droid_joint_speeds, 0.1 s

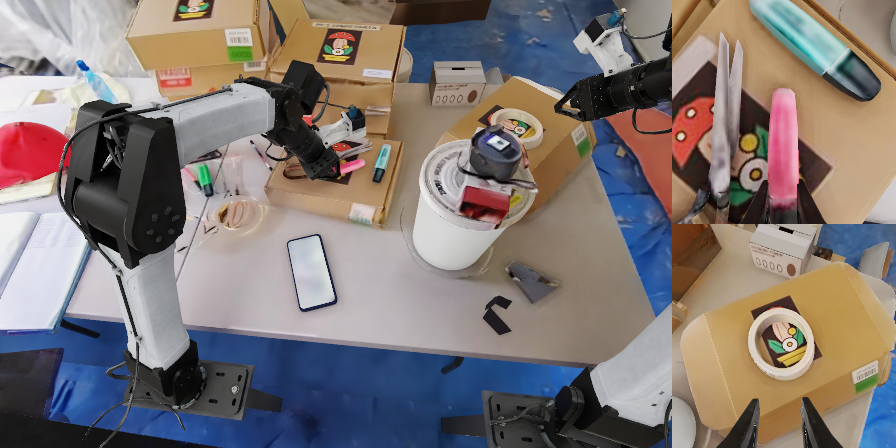R joints -12 113 106 -49 -23 -30, 506 -338 207, 58 28 -76, 42 -91 -1, 32. L joints -20 118 92 -44 17 36, 427 91 87, 22 -39 -90, -86 -50 1, 20. Camera -26 11 621, 51 10 -85, 10 -99 -5

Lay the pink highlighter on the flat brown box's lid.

[0.00, 0.00, 0.00, 0.00, 0.00, 0.00, 0.66, 0.00, 0.00, 0.00, 0.00, 0.00, 0.00, 0.86]
